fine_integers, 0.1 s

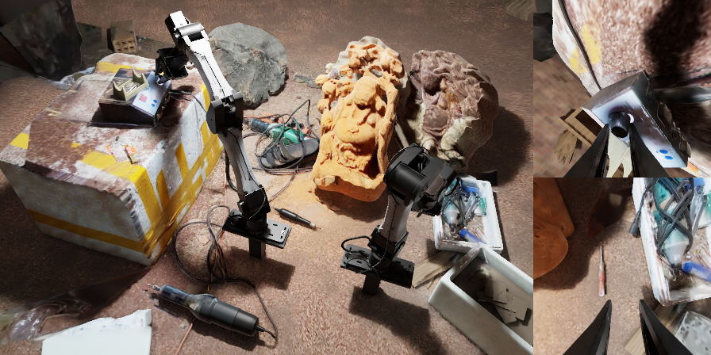R 272 -291 139, 44 -2 -90, -2 -100 1, 36. L 231 615 472, -5 67 -74, -45 -68 -58, 27. Camera -767 -130 1309, 63 24 -74, 35 -94 0
27160,-29104,13905,30432,-266,7053,3588,23073,61529,47170,-23651,5335,2712,2747

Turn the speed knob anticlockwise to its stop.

27173,-29078,13927,30437,-259,7062,3642,23145,61477,46963,-23650,5443,2670,2145
